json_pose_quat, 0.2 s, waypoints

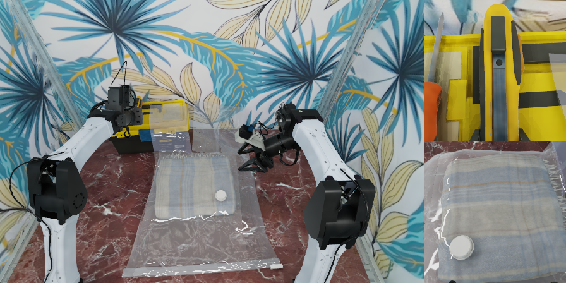R 372 -159 232, 2 78 -63, 100 -3 -1, 65. L 619 249 199, 79 5 -61, 7 -100 1, 25. Camera -79 -59 798, 68 -1 -73, 0 -100 1
{"right": {"position": [0.372, -0.159, 0.232], "rotation": [0.302, -0.650, -0.627, -0.307], "gripper": 0.065}, "left": {"position": [0.619, 0.249, 0.199], "rotation": [0.012, -0.896, -0.033, -0.442], "gripper": 0.025}}

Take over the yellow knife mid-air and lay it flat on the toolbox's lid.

{"right": {"rotation": [0.301, -0.650, -0.627, -0.306]}, "left": {"position": [0.617, 0.244, 0.191], "rotation": [0.014, -0.901, -0.027, -0.432], "gripper": 0.000}}
